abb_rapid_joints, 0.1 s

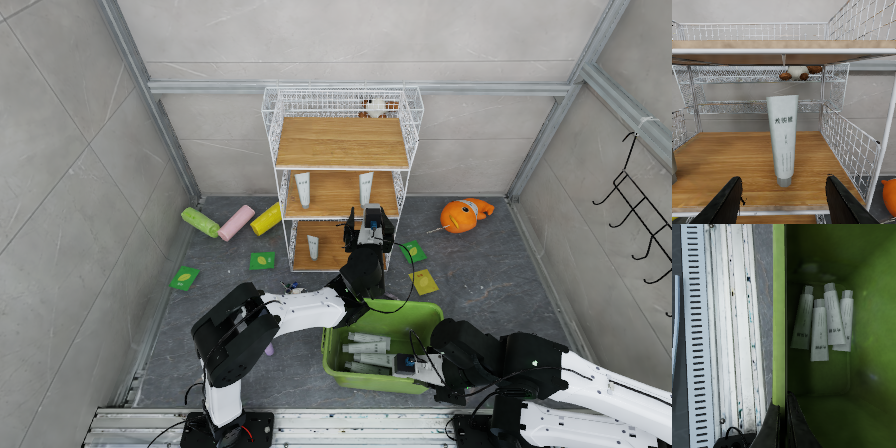R joints 66 48 46 -58 -6 -19, 70 -104 160, 11 50 -86, 99 -8 8, 3. L joints -55 106 64 57 -53 14, 390 -7 312, 99 0 16, 0 -100 -1, 59. Camera -129 59 883, 65 1 -76, 1 -100 0
T_ROB_R: MoveAbsJ [65.6,47.8,45.8,-57.9,-5.8,-19.5], vmax, fine, tool0;
T_ROB_R: g_MoveTo 2.9;
T_ROB_L: MoveAbsJ [-54.6,105.6,64.3,56.8,-53.4,14.0], vmax, fine, tool0;
T_ROB_L: g_MoveTo 58.7;

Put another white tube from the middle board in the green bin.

T_ROB_R: g_MoveTo 0.0;
T_ROB_L: MoveAbsJ [-53.4,106.8,66.1,55.6,-51.8,13.1], vmax, fine, tool0;
T_ROB_L: g_MoveTo 59.2;
